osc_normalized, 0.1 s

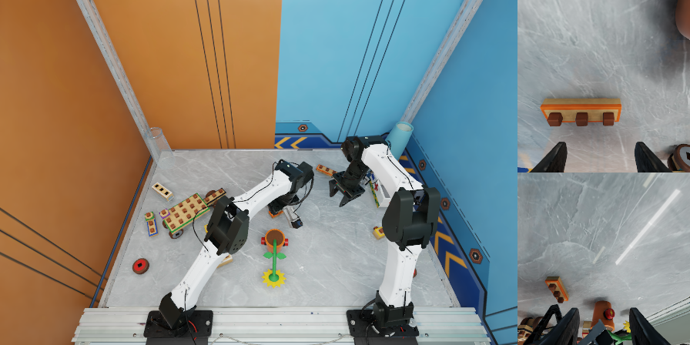R 362 -218 137, -13 24 -96, -87 -49 0, 47. L 377 -11 67, 21 14 -97, -50 86 1, 63. Camera -135 58 871, 65 1 -76, 0 -100 -1

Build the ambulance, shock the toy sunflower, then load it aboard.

[0.000, 0.000, 0.000, 0.000, 0.000, 0.000, -0.01, 0.006, -0.001, -0.026, -0.003, -0.007, 0.003, -0.33]
